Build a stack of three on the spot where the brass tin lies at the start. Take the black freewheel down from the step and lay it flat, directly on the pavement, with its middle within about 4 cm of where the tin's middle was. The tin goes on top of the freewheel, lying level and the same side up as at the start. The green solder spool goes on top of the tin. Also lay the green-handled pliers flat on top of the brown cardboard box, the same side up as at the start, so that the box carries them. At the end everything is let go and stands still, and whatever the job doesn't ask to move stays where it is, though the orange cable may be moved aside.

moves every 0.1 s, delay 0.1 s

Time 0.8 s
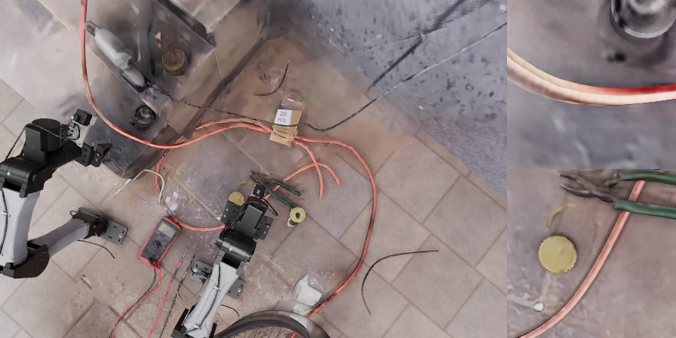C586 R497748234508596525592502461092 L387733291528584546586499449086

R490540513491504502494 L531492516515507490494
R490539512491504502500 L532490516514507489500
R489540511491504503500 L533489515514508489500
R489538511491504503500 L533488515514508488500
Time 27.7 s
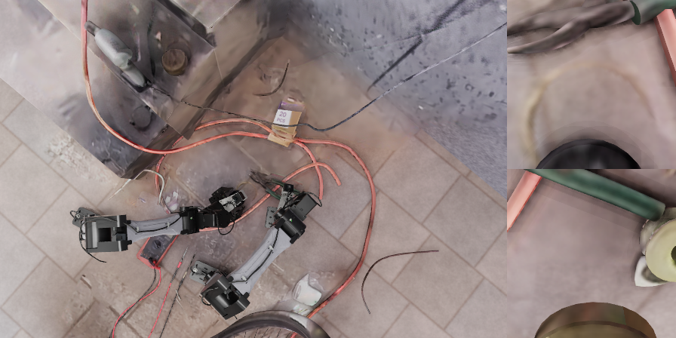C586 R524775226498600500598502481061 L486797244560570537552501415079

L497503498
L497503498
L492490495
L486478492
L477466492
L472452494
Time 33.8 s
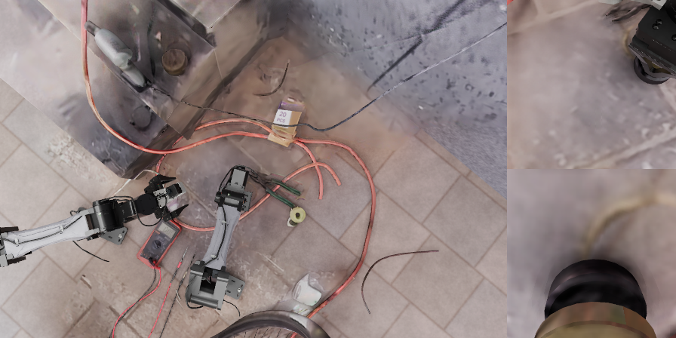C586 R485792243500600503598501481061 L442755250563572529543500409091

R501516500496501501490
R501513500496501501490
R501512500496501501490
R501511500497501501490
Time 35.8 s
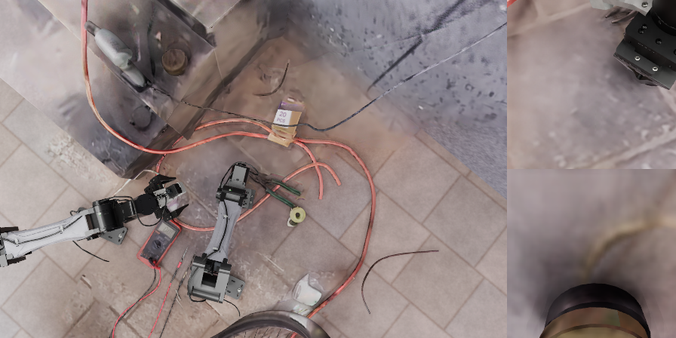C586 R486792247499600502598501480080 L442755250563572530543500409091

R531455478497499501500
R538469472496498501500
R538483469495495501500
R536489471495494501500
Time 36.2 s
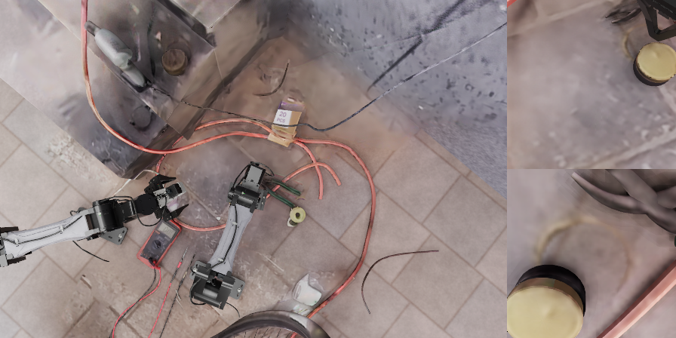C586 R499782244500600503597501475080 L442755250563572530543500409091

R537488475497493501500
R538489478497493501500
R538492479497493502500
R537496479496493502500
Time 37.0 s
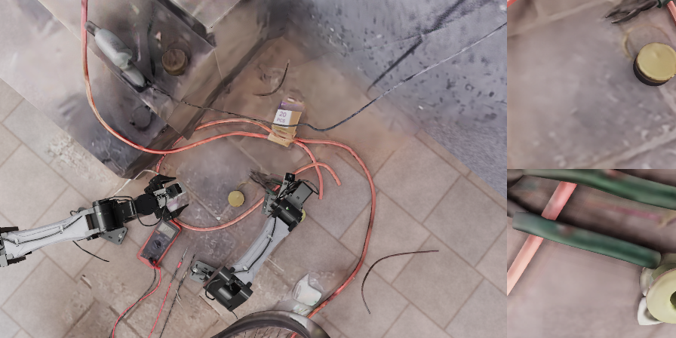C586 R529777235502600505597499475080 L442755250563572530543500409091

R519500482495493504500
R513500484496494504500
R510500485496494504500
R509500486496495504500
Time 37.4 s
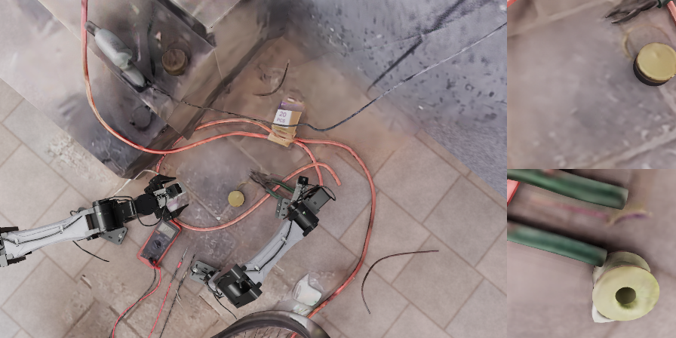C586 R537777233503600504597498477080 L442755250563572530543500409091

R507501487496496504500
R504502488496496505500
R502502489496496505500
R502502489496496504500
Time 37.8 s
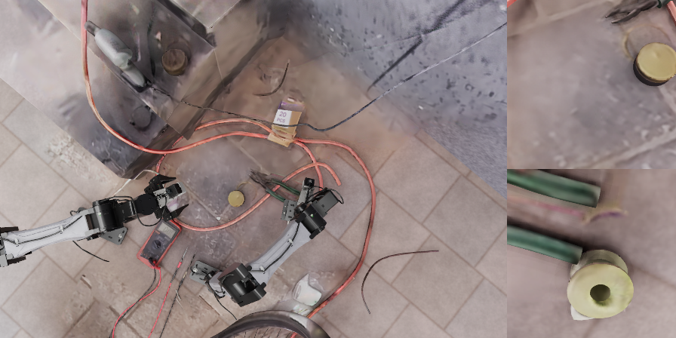C586 R541776231503600504598498478080 L442755250563572530543500409091

R501502489496497504500
R501502488496497504500
R500502489496497504500
R497502490496497505500
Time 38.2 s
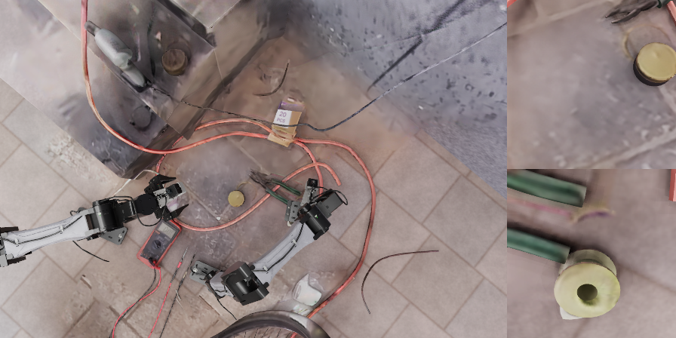C586 R544776231503600504598498478080 L442755250563572530543500409091

R494503491496497505500
R493503491496497505500
R493503491497497504500
R493503491497497504500
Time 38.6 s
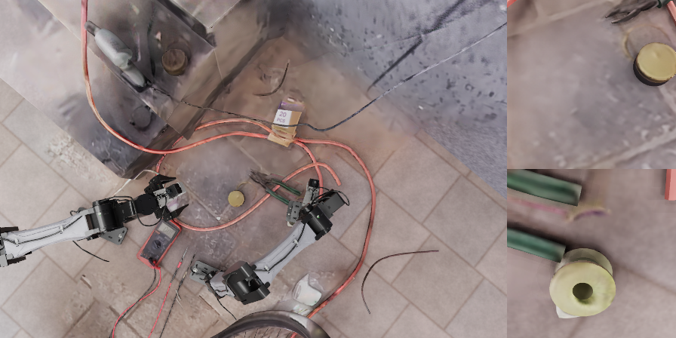C586 R544776230502600503598499479080 L442755250563572530543500409091

R494503492497498504500
R495503494497499503500
R496502496
R498501498
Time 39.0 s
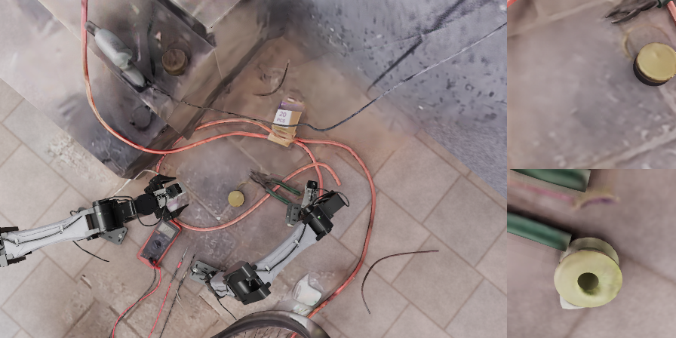C586 R543776228499600501598501481080 L442755250563572530543500409091

hold
hold
hold
R500515500
R500529500
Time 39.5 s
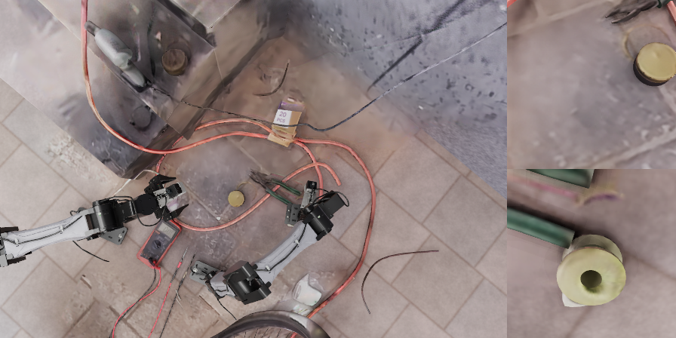C586 R543777228498600500598502481080 L443755250563572530543500409091

R500536500
R505535504502500498500
R509530507504500496500
R510527507504500495500
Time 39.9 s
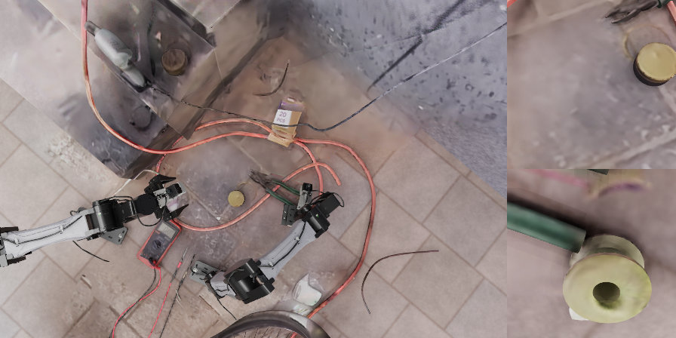C586 R540787226495600498598505481080 L443755250563572530543500409091

R509524506503500496500
R509520506503500496500
R508518506503500496500
R507516505503500497500
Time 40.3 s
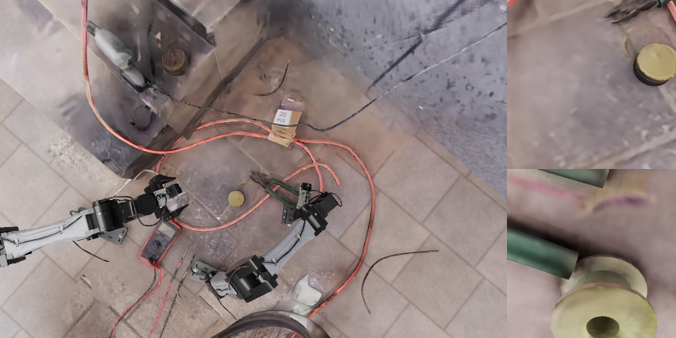C586 R541792227496600499598504481080 L443755250563572530543500409091

R506515504503500497500
R506512504502500497500
R505513503502500497500
R505513504502500498500
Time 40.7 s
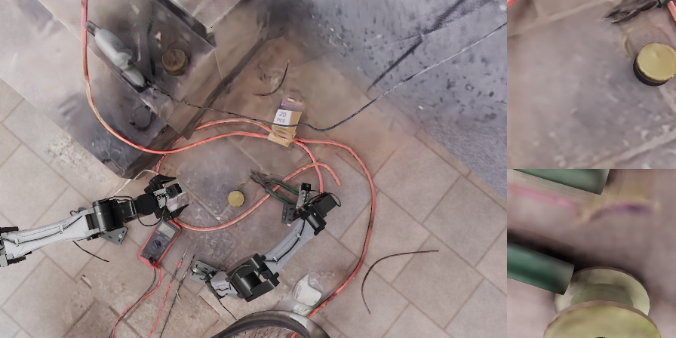C586 R541795227497600499598503481080 L443755250563572530543500409091

R505512503
R505509503
R504507503502500498500
R504505503502500498500
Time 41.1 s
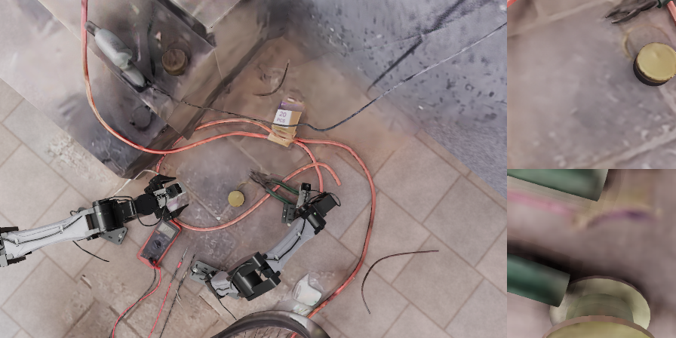C586 R541796227497600499598503481080 L443755250563572530543500409091

R504505503502500498500
R503505503
R503505502
R502503502
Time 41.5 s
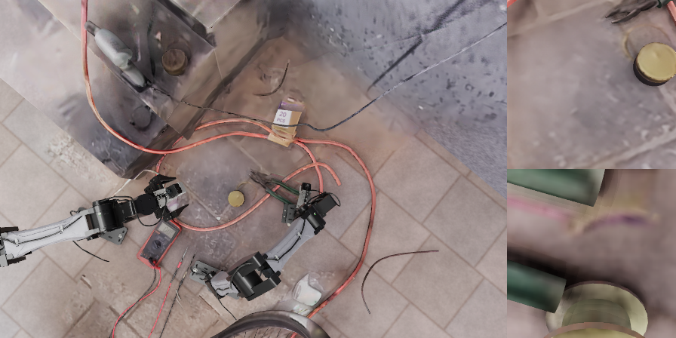C586 R542797227498600500598502482080 L443755250563572530543500409091

R502501501
hold
hold
hold
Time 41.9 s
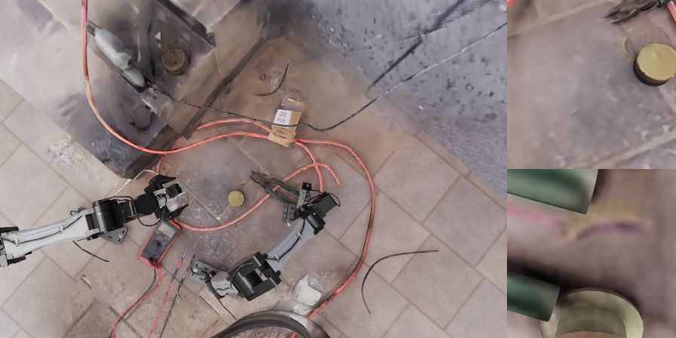C586 R542797228499600501598501481080 L443755250563572530543500409091

hold
R499500500500500500462
R500500500500500500462
R500500500500500500479
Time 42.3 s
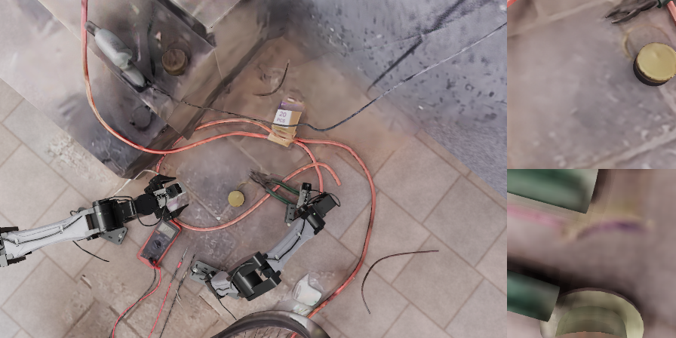C586 R542798228499600501598501481061 L443755250563572530543500409091

R500499500500501500486
R500499500500500500486
R500499500500500500486
R500486500
R500473500
R497453501500502500490
R495434502
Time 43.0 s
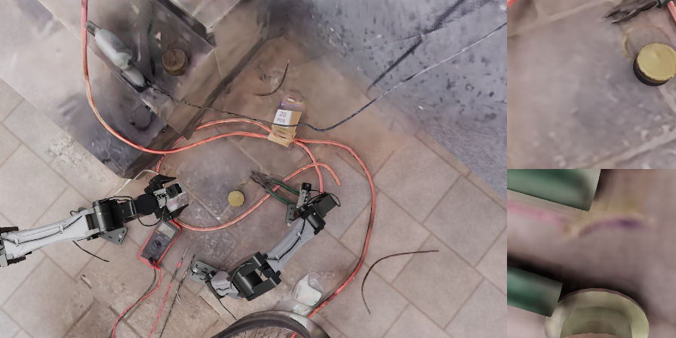C586 R542796228498600500598502481058 L443755250563572530543500409091

R478433505500510499490
R460436506500517499490
R447450507500522500490
R443463509500524500490
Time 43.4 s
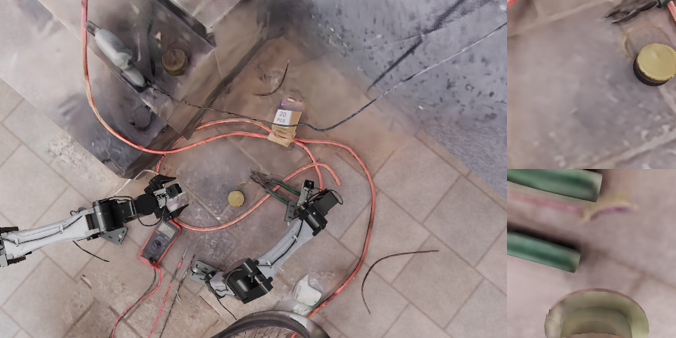C586 R539783231499600501597501474058 L443755250563572530543500409091

R455477503499521501490
R457484501499523502490
R457484503500524500490
R462483502501522499490
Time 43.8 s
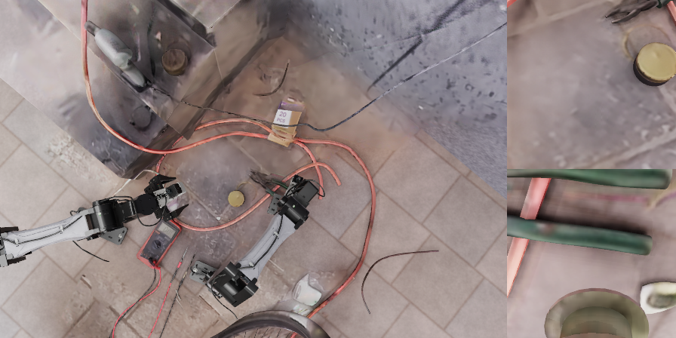C586 R525779234498600500591502458058 L443755250563572530543500409091

R459479506502522498490
R459479507502524498490
R464482504501522499490
R461483504501522499490
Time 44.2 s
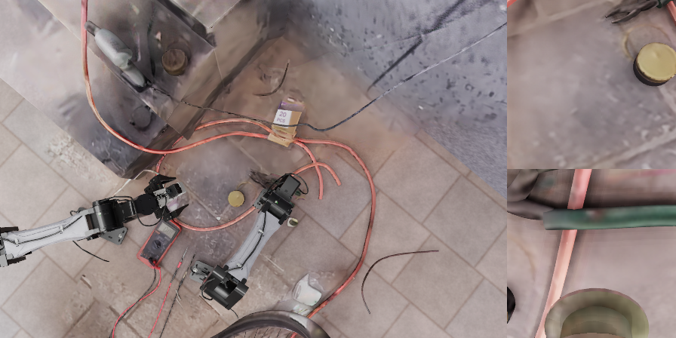C586 R514777238498600500582501443058 L443755250563572530543500409091

R459483503501524499490
R464484501501522499490
R463482502501521499490
R466483500501521499490
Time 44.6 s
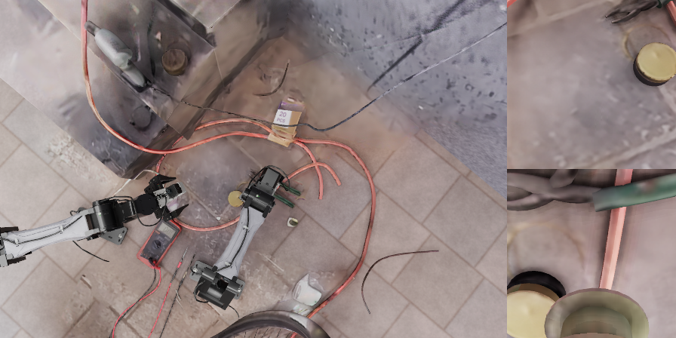C586 R502776242499600500570501429058 L443755250563572530543500409091

R467484499501520499490
R472484497501517499490
R477484496501515499490
R481485495500514500490
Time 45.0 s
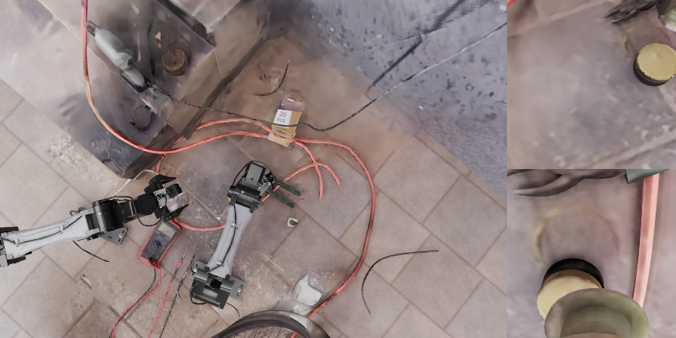C586 R494775244499600500559500419058 L443755250563572530543500409091

R482485494500512500490
R484485494500510500490
R485485495501509499490
R485485495501508499490
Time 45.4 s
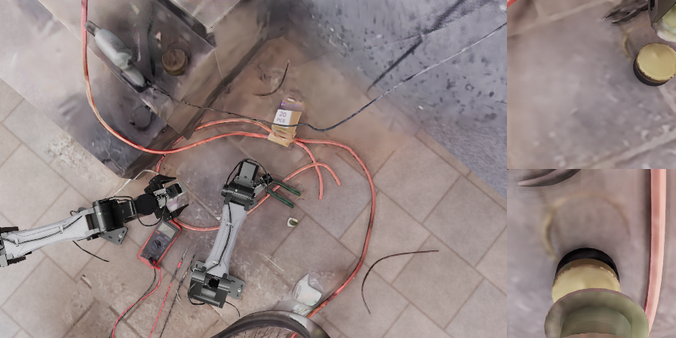C586 R490775244499600499552499415058 L443755250563572530543500409091

R485484496501507499490
R487484495501507499490
R490484494501506499490
R493484494501504499490
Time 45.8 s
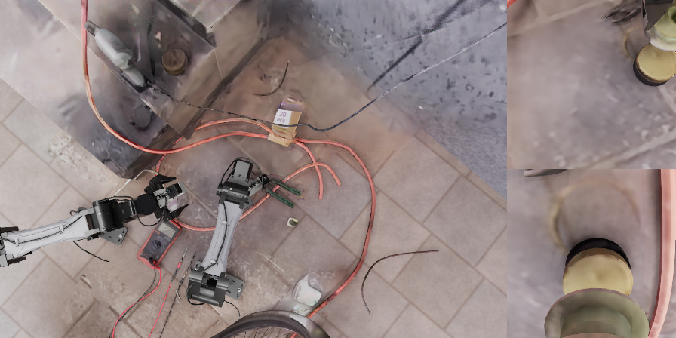C586 R487775245499600499548499412058 L443755250563572530543500409091

R495484494502503499490
R496484494
R495484494
R495484494
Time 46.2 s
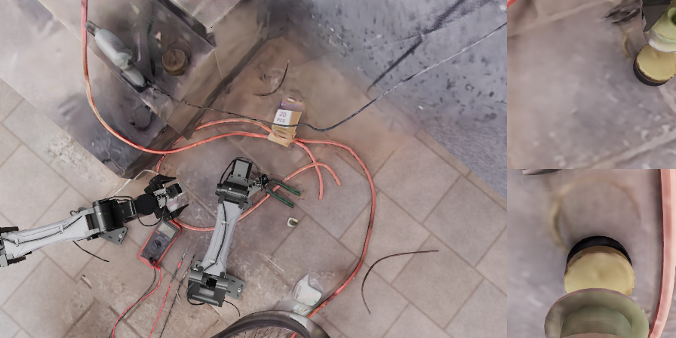C586 R487775245499600499547499412058 L442755250563572530543500409091

R496486494
R498491496
R500496498
hold
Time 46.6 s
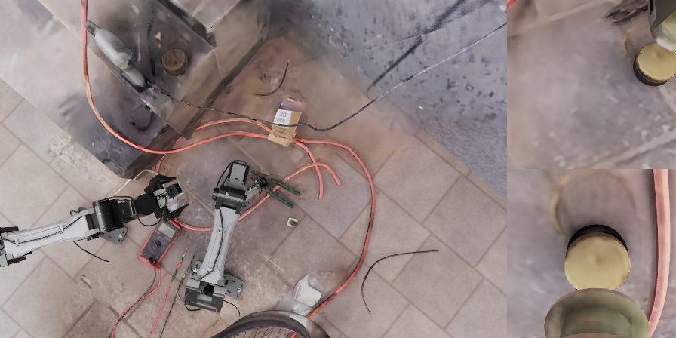C586 R485771243500600500546500411058 L442755250563572530543500409091

hold
R501500502
R501500503
R501500503
R501500503
R501500502
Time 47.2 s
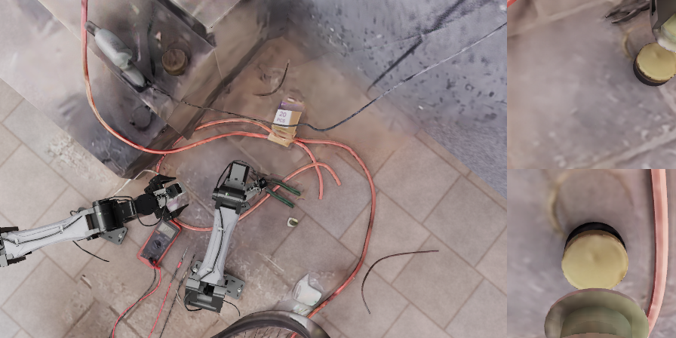C586 R485771243500600500546500411058 L442755250563572530543500409091

R501501502
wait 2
R500516500
R500528500
R500532499
R500533500
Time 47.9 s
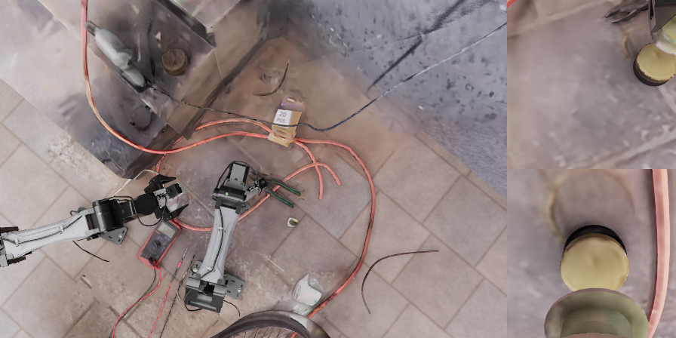C586 R485775242500600499546499411058 L442755250563572530543500409091

R501530504
R501529504
R501527503
R501525503
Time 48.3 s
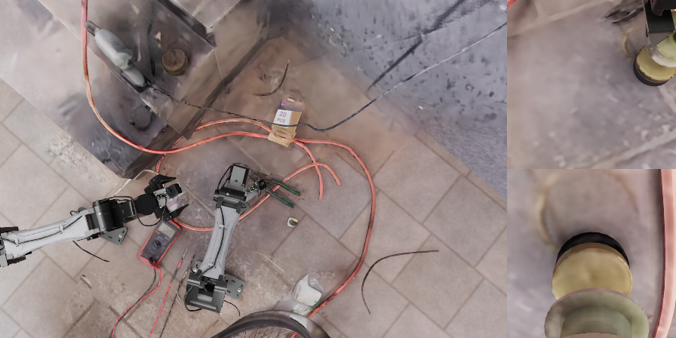C586 R485780242500600500546500411058 L442755250563572530543500409091

R501524502
R500524501
R500523499
R500523499
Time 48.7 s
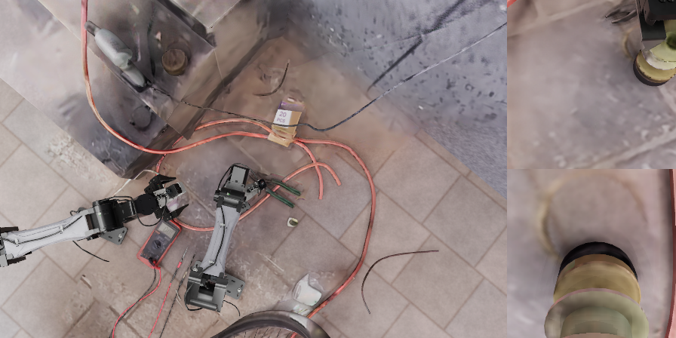C586 R485784243501600502546501411058 L442755250563572530543500409091

R500522499
R500520498
R500518498
R500516498
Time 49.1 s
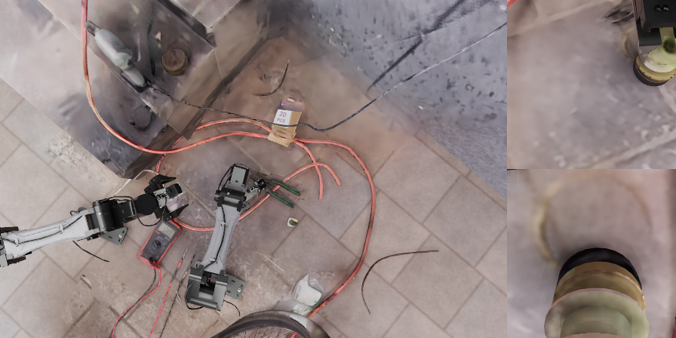C586 R485786243501600502546502411058 L442755250563572530543500409091

R500515497
R500515497
R499515496497500501490
R500512497
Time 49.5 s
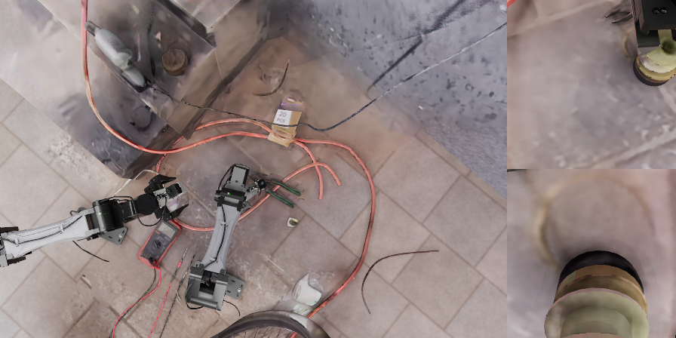C586 R485787243501600502546501411058 L442755250563572530543500409091

R500507499
hold
hold
hold
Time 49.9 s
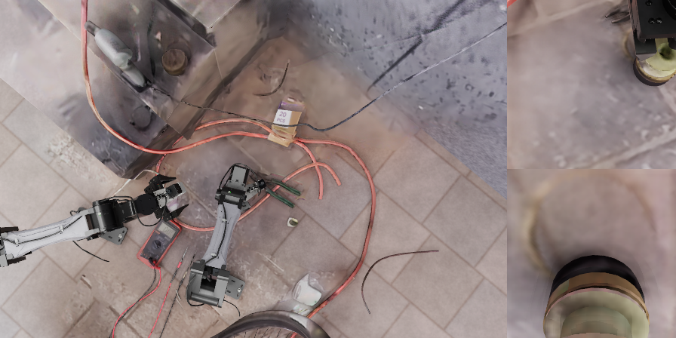C586 R485790243500600500546500411058 L442755250563572530543500409091

hold
hold
R500500499500500500524
R499500499500500500524
R499500499500500500518
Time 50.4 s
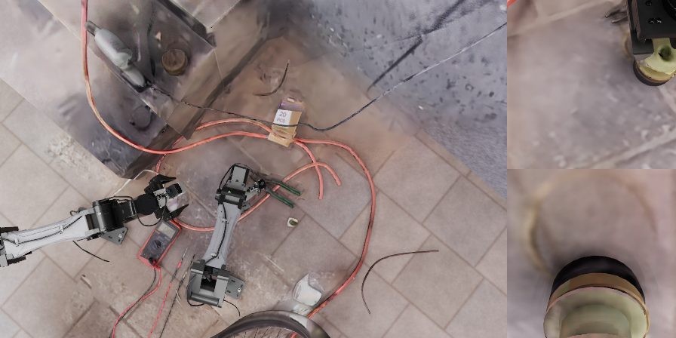C586 R485790243500600500546500411080 L442755250563572530543500409091

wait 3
R500484500
R500470500
R505454503502504497500
R508443505503509495500
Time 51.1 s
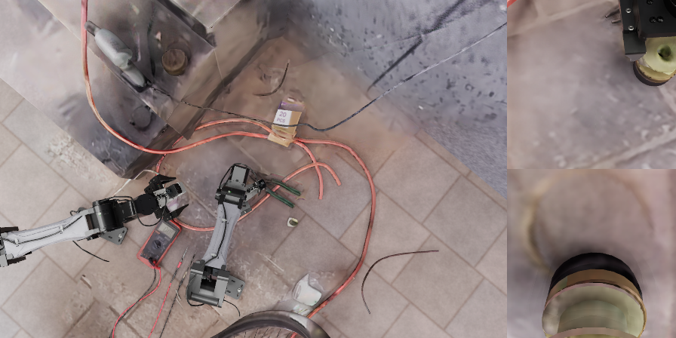C586 R485787244500600500546500411080 L442755250563572530543500409091

R513453505504515490505
R516467502504520488505
R518481501503522486506
R519485504503524484500
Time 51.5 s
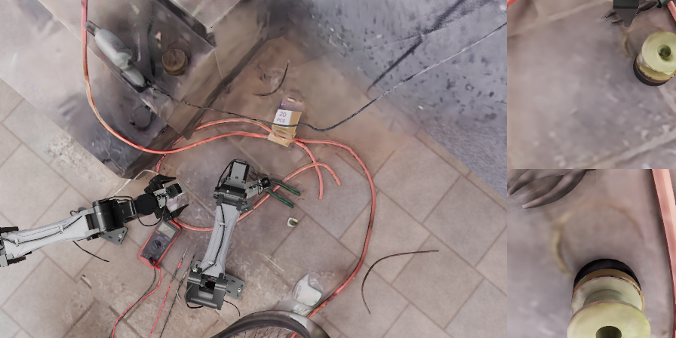C586 R489778247508600503535500406085 L442755250563572530543500409091

R521485509504524483500
R523487513505525482500
R524491515504526481500
R525497515502526481500
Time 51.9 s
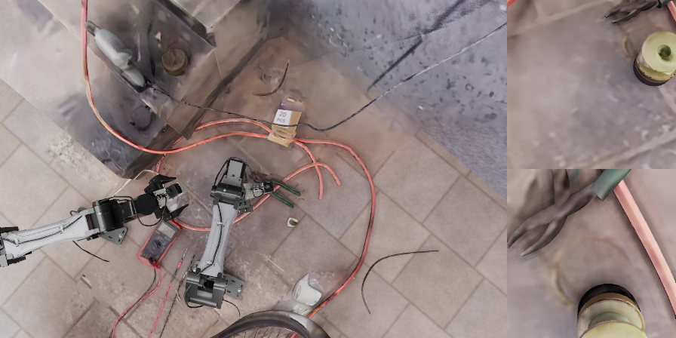C586 R495776249525597502511499401088 L442755250563572530543500409091

R525499515501526481505
R525499514501525481505
R525500511500525480500
R523500508498525481500
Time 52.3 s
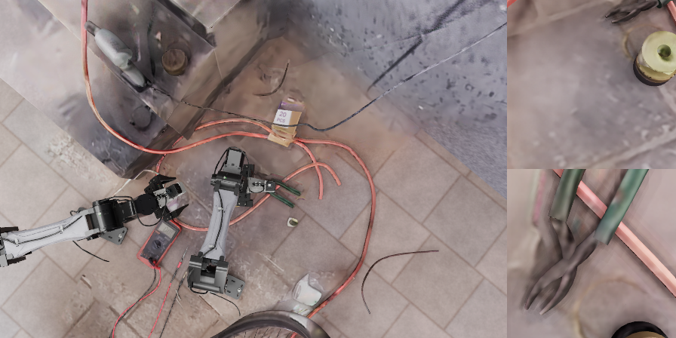C586 R501778254538592496491500400092 L442755250563572530543500409091

R517498502497519485500
R515497500496517486500
R514496498495515488500
R513497499495514488500
